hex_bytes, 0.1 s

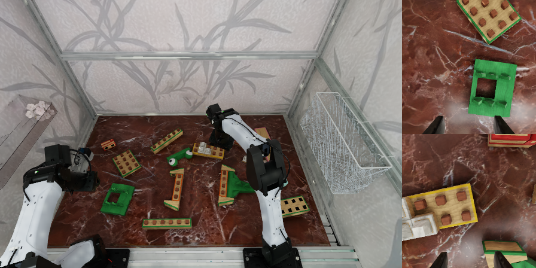R 93 771 568, 8 98 20, 91 1 -41, 43. L -413 704 358, -1 91 42, 100 1 0, 47. Camera 876, 0 77 64, 100 1 0

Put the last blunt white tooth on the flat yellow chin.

81E8B180C7E180885589C8008008008008008007FB
